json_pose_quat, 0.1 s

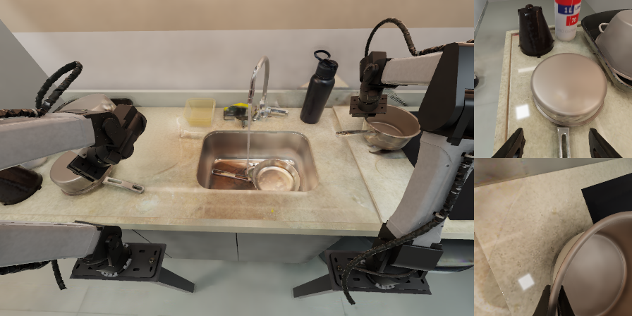R 488 -432 241, 33 -42 -85, -33 -89 31, 9. L 210 428 305, 15 83 -53, 98 -19 -2, 61. Camera -83 1 712, 61 4 -79, 4 -100 -2
{"right": {"position": [0.488, -0.432, 0.241], "rotation": [0.192, 0.951, -0.135, 0.200], "gripper": 0.009}, "left": {"position": [0.210, 0.428, 0.305], "rotation": [0.315, -0.677, -0.554, -0.368], "gripper": 0.061}}

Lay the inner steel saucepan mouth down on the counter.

{"right": {"position": [0.490, -0.434, 0.272], "rotation": [0.237, 0.940, -0.131, 0.206], "gripper": 0.000}, "left": {"position": [0.210, 0.424, 0.307], "rotation": [0.306, -0.681, -0.555, -0.366], "gripper": 0.062}}
